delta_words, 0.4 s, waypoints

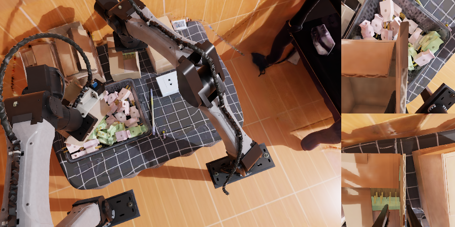R -129 717 471, -5 96 27, 99 1 16, 26. L -227 645 185, 15 97 19, 82 -2 -57, 3. Camera 808, 0 95 31, 100 0 0

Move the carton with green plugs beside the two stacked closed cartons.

R left 6 up 5 away 11 tipaway 15 cw 3 tipright 5 open 1 L down 1 ccw 1 close 1
